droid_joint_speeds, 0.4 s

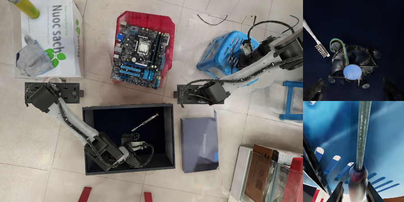R joints -56 145 71 -23 11 -55, 156 -597 286, -24 1 -97, 0 -100 -1, 35. L joints -136 192 119 -12 -7 -50, -298 -2 84, 1 -15 -99, -100 -6 -1, 92. Camera -6 1 1354, -3 -11 -99, 1 -99 11

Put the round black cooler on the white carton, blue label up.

[0.00, -0.33, -0.07, -0.26, 0.00, 0.00, 0.62, 0.01, 0.11, 0.16, -0.06, 0.01, 0.03, 0.00]
